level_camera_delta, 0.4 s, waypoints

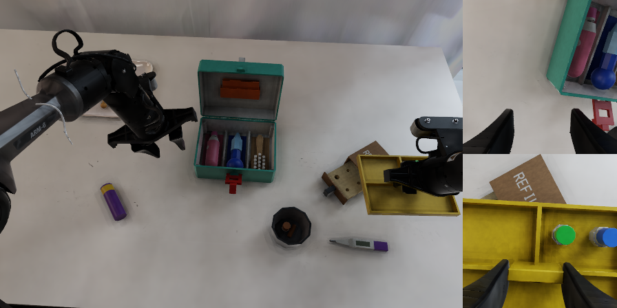R 335 562 267, -3 94 33, 100 4 -1, 44. L -121 565 342, 26 97 2, 95 -26 18, 46. Camera 693, 0 87 50, 100 -1 0

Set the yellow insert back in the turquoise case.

R418498525503502500456 L436477498504485498499
